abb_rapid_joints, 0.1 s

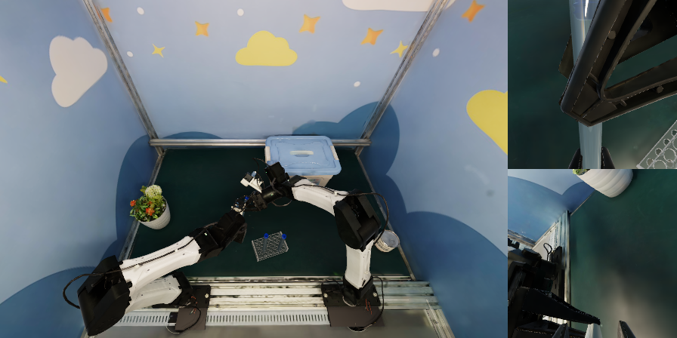R joints 36 113 81 -22 -59 -1, 283 82 156, -26 88 -40, 72 -10 -69, 34. L joints -50 65 34 -15 -18 -19, 237 102 114, 65 -29 -70, -40 -92 1, 13. Camera -119 50 884, 64 -1 -77, -1 -100 0
T_ROB_R: MoveAbsJ [36.4,113.5,81.3,-21.7,-58.9,-1.5], vmax, fine, tool0;
T_ROB_R: g_MoveTo 33.9;
T_ROB_L: MoveAbsJ [-50.0,64.8,33.6,-15.1,-17.9,-19.4], vmax, fine, tool0;
T_ROB_L: g_MoveTo 12.6;

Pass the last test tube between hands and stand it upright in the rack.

T_ROB_R: g_MoveTo 33.5;
T_ROB_L: MoveAbsJ [-50.3,65.2,33.9,-15.8,-19.0,-19.8], vmax, fine, tool0;
T_ROB_L: g_MoveTo 0.0;
